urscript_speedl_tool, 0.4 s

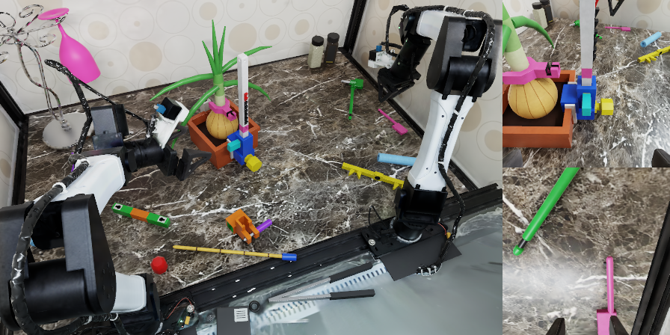R 396 645 782, -10 99 8, 89 5 45, 35. L -129 549 507, 73 37 57, 61 0 -79, 94. Camera 730, 0 78 62, 100 0 0

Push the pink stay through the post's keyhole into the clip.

speedl(in_tool([0.008, 0.029, 0.012, -0.06, -0.07, -0.05]), a=5) # right
rq_move(165) # right
speedl(in_tool([0.000, 0.000, 0.000, 0.00, 0.00, 0.00]), a=5) # left
rq_move(0) # left
